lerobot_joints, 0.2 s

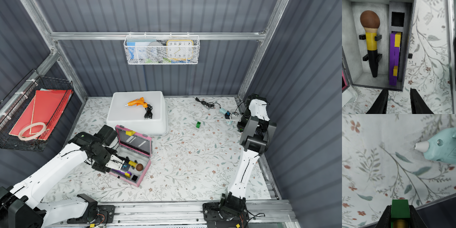R joints -23 136 119 -72 2 -84, 424 -490 45, 1 -2 -100, 87 -49 1, 21. L joints -26 69 57 -74 -1 84, 172 218 131, 7 -4 -100, -93 35 -7, 30. Camera -133 -60 867, 64 0 -77, -2 -100 -1
{"right_j1.pos": -23.1, "right_j2.pos": 136.2, "right_j3.pos": 118.6, "right_j4.pos": -72.3, "right_j5.pos": 1.8, "right_j6.pos": -84.1, "right_grip.pos": 23, "left_j1.pos": -26.3, "left_j2.pos": 69.2, "left_j3.pos": 57.0, "left_j4.pos": -74.3, "left_j5.pos": -0.9, "left_j6.pos": 84.5, "left_grip.pos": 34}

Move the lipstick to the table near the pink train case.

{"right_j1.pos": -21.6, "right_j2.pos": 135.7, "right_j3.pos": 127.0, "right_j4.pos": -82.1, "right_j5.pos": 1.6, "right_j6.pos": -81.4, "right_grip.pos": 16, "left_j1.pos": -22.0, "left_j2.pos": 61.7, "left_j3.pos": 52.5, "left_j4.pos": -80.5, "left_j5.pos": -0.7, "left_j6.pos": 84.2, "left_grip.pos": 34}
